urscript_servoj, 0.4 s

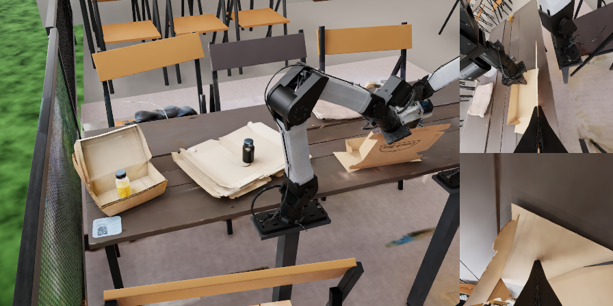R joints 22 87 38 -35 -14 91, 207 -182 16, 1 26 -97, -93 -35 -11, 0. L joints -81 76 50 -14 -7 27, 82 -70 181, 24 -73 -64, -91 7 -42, 2. Camera -747 732 831, 78 -25 -57, -31 -95 0
servoj([0.3908, 1.5265, 0.6718, -0.6068, -0.2373, 1.5946]) # right
rq_move(255) # right
servoj([-1.4104, 1.3276, 0.8685, -0.2398, -0.1140, 0.4693]) # left
rq_move(251) # left

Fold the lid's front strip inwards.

servoj([0.3992, 1.5745, 0.6494, -0.6312, -0.1920, 1.5915]) # right
servoj([-1.3163, 1.3614, 0.9491, -0.3566, 0.1666, 0.3505]) # left
rq_move(255) # left
